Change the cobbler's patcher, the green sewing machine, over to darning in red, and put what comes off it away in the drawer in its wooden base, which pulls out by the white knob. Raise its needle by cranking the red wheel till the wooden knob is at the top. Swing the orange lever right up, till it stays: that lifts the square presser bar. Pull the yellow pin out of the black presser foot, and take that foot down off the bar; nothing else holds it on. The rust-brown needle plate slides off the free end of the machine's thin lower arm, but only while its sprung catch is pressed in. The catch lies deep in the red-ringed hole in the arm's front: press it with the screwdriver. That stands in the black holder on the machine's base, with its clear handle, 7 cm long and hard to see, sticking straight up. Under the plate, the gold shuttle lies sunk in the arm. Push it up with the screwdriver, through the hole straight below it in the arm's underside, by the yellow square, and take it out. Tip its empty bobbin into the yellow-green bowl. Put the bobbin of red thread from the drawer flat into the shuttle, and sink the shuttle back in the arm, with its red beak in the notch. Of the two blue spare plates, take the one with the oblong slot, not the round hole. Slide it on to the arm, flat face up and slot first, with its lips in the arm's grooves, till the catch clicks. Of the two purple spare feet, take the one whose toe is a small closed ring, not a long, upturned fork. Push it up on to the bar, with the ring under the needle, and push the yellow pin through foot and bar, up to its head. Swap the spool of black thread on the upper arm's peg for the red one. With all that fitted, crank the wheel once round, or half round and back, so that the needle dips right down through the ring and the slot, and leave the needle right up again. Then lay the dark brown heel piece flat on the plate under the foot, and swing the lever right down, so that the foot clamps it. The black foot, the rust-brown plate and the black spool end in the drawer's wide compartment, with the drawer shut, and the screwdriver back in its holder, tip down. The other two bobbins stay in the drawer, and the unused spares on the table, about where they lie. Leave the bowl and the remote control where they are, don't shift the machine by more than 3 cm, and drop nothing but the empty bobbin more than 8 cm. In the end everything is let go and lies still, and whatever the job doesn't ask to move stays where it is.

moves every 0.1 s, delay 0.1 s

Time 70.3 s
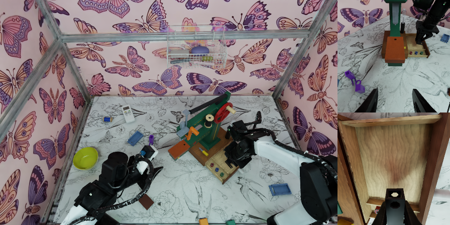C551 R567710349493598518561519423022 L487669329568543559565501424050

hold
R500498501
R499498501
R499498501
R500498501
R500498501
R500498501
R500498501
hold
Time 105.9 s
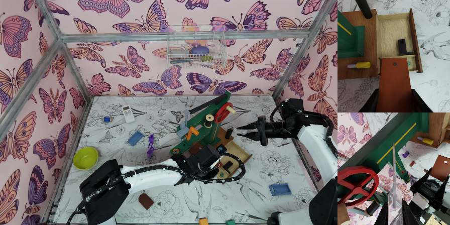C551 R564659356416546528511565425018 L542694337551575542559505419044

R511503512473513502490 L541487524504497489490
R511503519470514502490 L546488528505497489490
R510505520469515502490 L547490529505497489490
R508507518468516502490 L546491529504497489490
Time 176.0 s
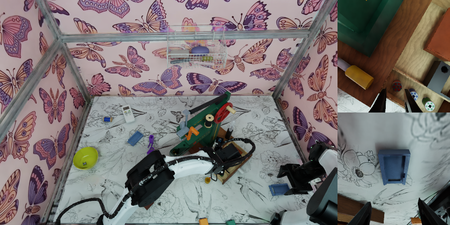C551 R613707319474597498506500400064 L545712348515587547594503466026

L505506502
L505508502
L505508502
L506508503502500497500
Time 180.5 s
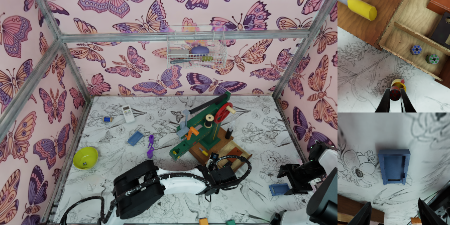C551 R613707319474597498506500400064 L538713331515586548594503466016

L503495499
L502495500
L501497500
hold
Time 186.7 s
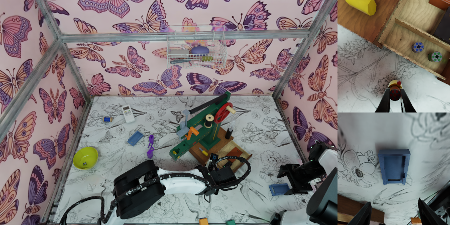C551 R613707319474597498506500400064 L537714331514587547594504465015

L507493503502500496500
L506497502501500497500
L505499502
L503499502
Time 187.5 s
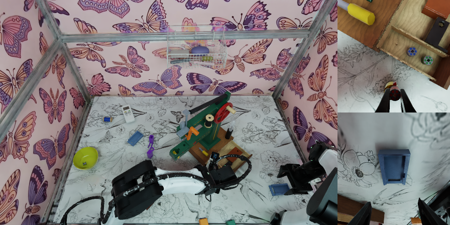C551 R613707319474597498506500400064 L539712331517586549594501465015

L498499500
L496497499
L495497499
L494498498
L493502498
L493505498
L494506499
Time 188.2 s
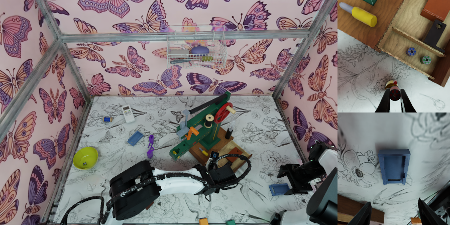C551 R613707319474597498506500400064 L538711331518585549594500465015

L496506499
L497506499
L496506499
L496506499
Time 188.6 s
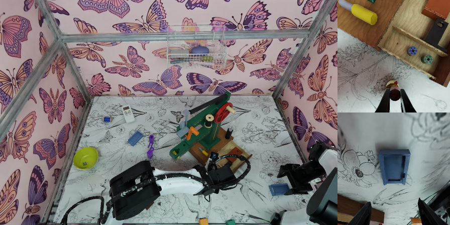C551 R613707319474597498506500400064 L538711331518585549594500465015

L495506499
L496505499
L496505499
L496504499
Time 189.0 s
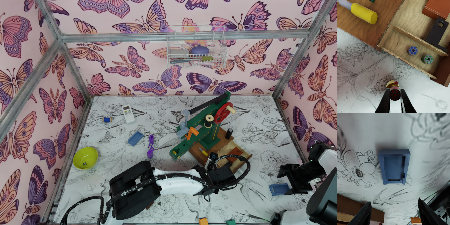C551 R613707319474597498506500400064 L538712331519585549594499465015

L497503500
L498502500
hold
hold
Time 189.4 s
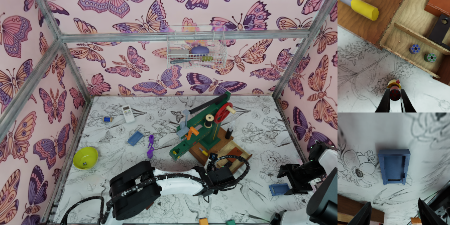C551 R613707319474597498506500400064 L537713331518586549594500465015

L499502500
L499502500
L499503500
L500503501
L500503500
L501504500
L500504500
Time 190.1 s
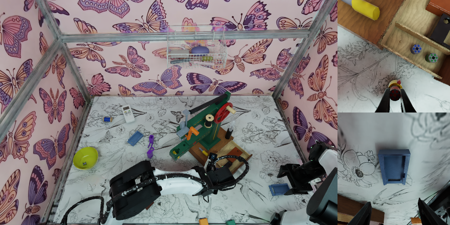C551 R613707319474597498506500400064 L537713331518586549594500465015

L501503500
L500503499
L500503499
L500503499
L500503499
L500503499
L500503500
L500502500
L500502500
L500502500
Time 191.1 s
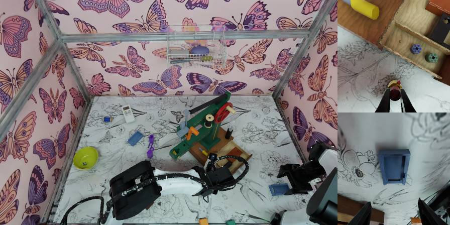C551 R613707319474597498506500400064 L537713331518585549594500465015

L500502500
L500502500
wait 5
L501500500
L501502500
L501503500
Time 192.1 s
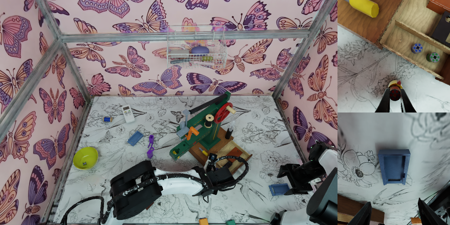C551 R613707319474597498506500400064 L537714331517586548594501465015

L501503500
hold
hold
hold
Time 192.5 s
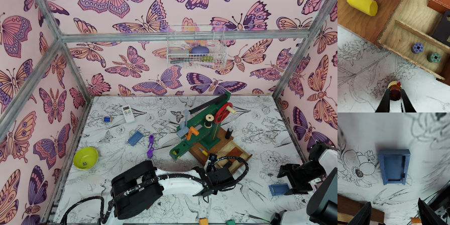C551 R613707319474597498506500400064 L537715331517586548594501465015

hold
hold
hold
hold
hold
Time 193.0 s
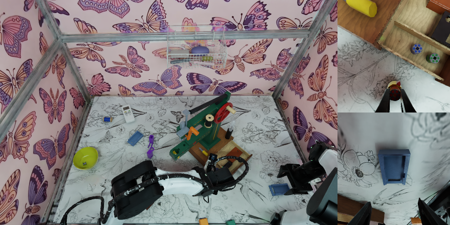C551 R613707319474597498506500400065 L537715331518586549594500465015

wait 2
L499500499500500500514
L499500499500500500510
L499501499500500500506
hold
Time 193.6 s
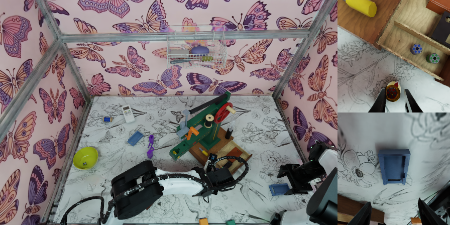C551 R613707319474597498506500400065 L538715331518585549594500465026

L498500499
L498500499
L497487498501501499500
L497475496502502498500
L496472496505505495500
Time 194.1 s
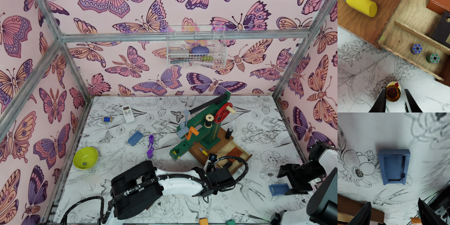C551 R613707319474597498506500400065 L537715331518585549594500465026

L498469498508506491500
L500472499510508487500
L506474500512510484500
L511475502513510483506
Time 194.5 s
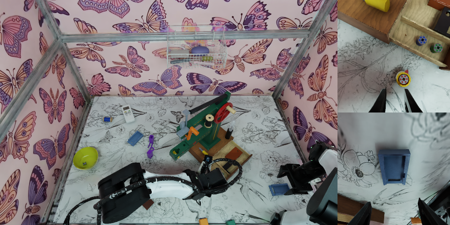C551 R613707319474597498506500400065 L531712328523583550592499461026

L515474503514511481506
L518473504514511481506
L518473503514511481500
L520472503515511480500
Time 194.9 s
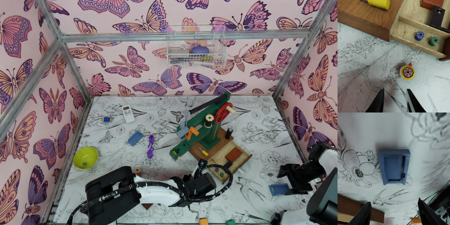C551 R613707319474597498506500400065 L528713327534576555587495452033

L520471502516511480500
L519471502516511480505
L520469502516511480505
L521467502517511480500
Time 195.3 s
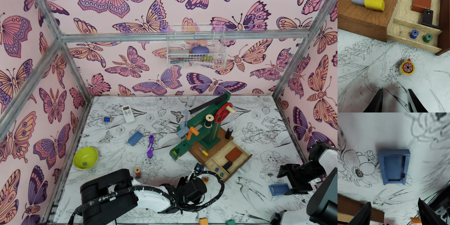C551 R613707319474597498506500400065 L527714326544569558583493444036

L521466502517511480500
L521466502518510481500
L520468502518510482500
L519473501519510484500
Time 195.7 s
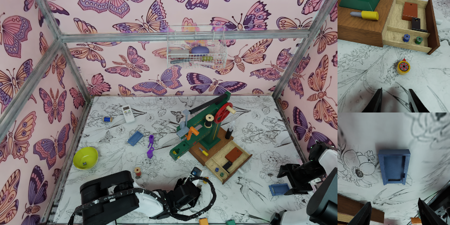C551 R613707319474597498506500400065 L527713325557556561576493435038

L518477500520509485500
L520481503519508486500
L522480506518507486500
L522476508515505486500
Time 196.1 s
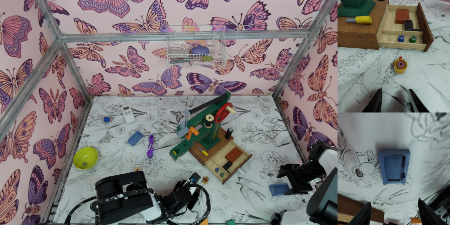C551 R613707319474597498506500400065 L527716325563546562570500429038

L521474508512503487500
L519475507509502488500
L518480507507502489500
L518483508505501490500
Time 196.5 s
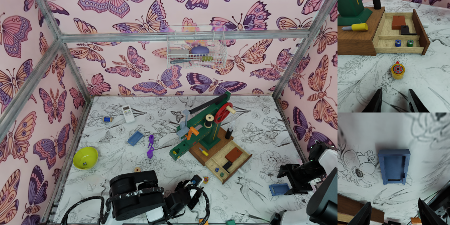C551 R613707319474597498506500400065 L529716326566539564568503427038

L520484509505501490500
L521482509505501490500
L519480508504501490500
L516479507504501491500
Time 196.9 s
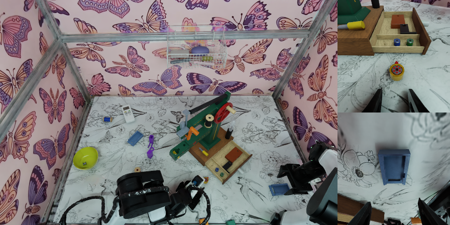C551 R613707319474597498506500400065 L531718326567538564568503427038

L515478507504501491500
L514478507504501491500
L514478507504501491500
L512481506503501492500
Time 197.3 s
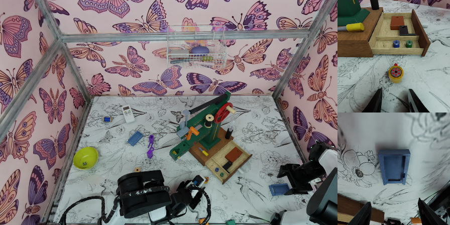C551 R613707319474597498506500400065 L532716327568536564568503426038

L508487503502501494500
L504493501501501497500
L502497500
hold
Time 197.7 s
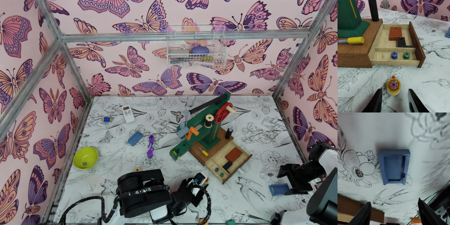C551 R613707319474597498506500400065 L535713328571531564567500426038

hold
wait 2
L502503504
L505505506500499500500
L506507507
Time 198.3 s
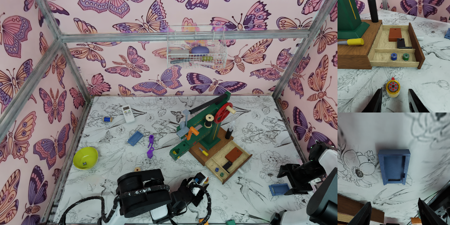C551 R613707319474597498506500400065 L535712328571530564567500426038

L504509504
L502508503
L503508504
L504508505500499501500
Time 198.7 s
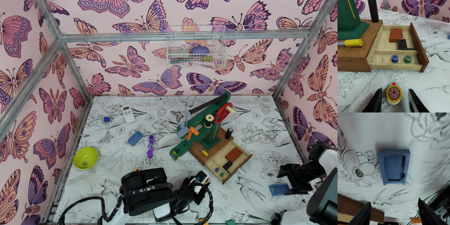C551 R613707319474597498506500400065 L537713330570530564568500426038

L505509505
L503507503
L501506502
L498506501
